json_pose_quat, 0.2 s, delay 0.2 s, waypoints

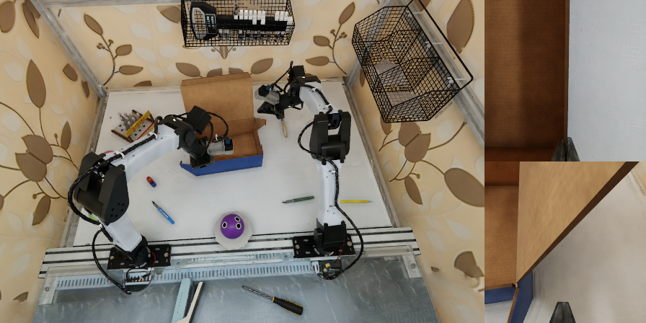R 510 -135 103, 11 82 -57, 99 -6 10, 0. L 293 61 99, 5 -32 -94, -99 -10 -2, 2. Camera -141 -33 889, 48 -2 -88, -6 -100 -1
{"right": {"position": [0.510, -0.135, 0.103], "rotation": [0.286, -0.630, -0.622, -0.367], "gripper": 0.000}, "left": {"position": [0.293, 0.061, 0.099], "rotation": [0.104, 0.731, -0.662, 0.130], "gripper": 0.002}}

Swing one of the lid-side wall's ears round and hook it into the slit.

{"right": {"position": [0.498, -0.142, 0.091], "rotation": [0.304, -0.647, -0.609, -0.344], "gripper": 0.001}, "left": {"position": [0.294, 0.060, 0.099], "rotation": [0.102, 0.731, -0.661, 0.135], "gripper": 0.000}}
